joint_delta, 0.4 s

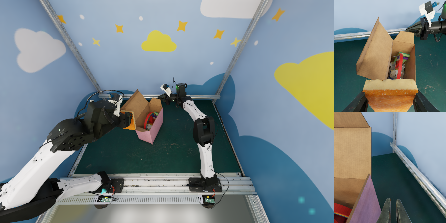R joints 17 132 119 -12 -55 -21, 544 -9 244, 29 93 -24, 96 -29 0, 7. L joints -45 70 95 -63 -26 -22, 271 146 382, 81 -18 -55, -18 -98 6, 59. Camera -52 -56 800, 63 -2 -78, -1 -100 2

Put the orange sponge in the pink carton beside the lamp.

R501504497498497502500 L493481374773514624498
